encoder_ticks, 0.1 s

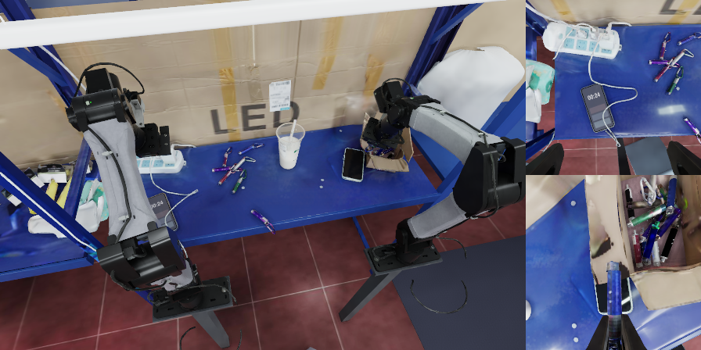R joints 2 78 65 -51 8 37, 323 -314 153, 43 -11 -90, -55 -82 -16, 12. L joints 12 76 99 -85 8 11, 273 346 310, 49 -2 -87, -2 -100 1, 92. Camera -248 159 815, 61 -12 -79, -19 -98 -1
2075,2936,2784,1472,2139,2467,12,2180,2911,3178,1086,2134,2174,92

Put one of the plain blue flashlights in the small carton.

2021,2963,2803,1525,2125,2373,0,2180,2911,3178,1086,2134,2174,92
